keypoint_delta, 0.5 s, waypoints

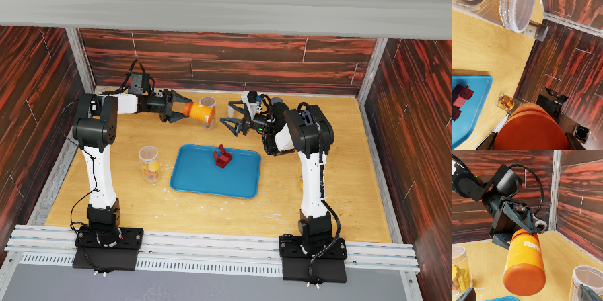R 11 884 999, -94 -10 34, 34 -1 94, 82. L -130 908 1047, 92 32 22, 23 -91 35, 53. Camera 1093, 0 73 68, 100 -1 0

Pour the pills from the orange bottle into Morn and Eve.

R501501501501500504498501495 L500471505499486492509474517
